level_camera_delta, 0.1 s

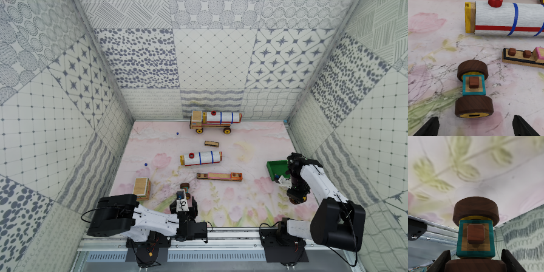R 462 797 270, 38 90 -21, 68 -11 73, 51. L -91 829 265, -4 49 87, 99 -7 9, 75. Camera 894, 0 78 63, 100 0 0

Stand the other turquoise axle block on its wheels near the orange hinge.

R470464502518508514459 L500500500500500500501
